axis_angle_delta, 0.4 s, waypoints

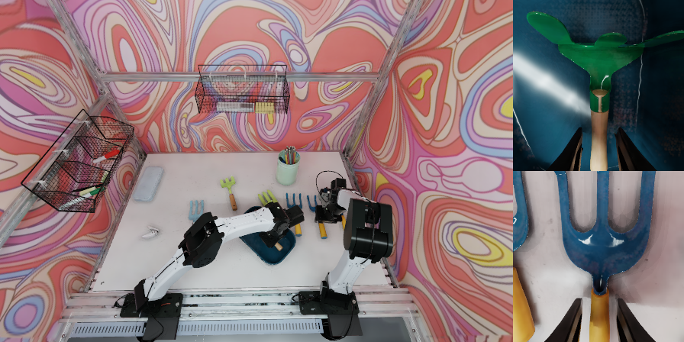R 315 -343 20, 13 14 -98, -1 -99 -14, 36. L 231 -123 26, 15 2 -99, 61 -79 8, 37. Camera -126 -54 899, 64 -1 -77, -1 -100 0

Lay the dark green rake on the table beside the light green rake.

right position: 0.0 0.0 0.2; rotation: -0.93 -0.16 0.32 0.7; gripper: 3.7
left position: 0.2 0.2 -0.6; rotation: -0.29 0.92 -0.25 1.1
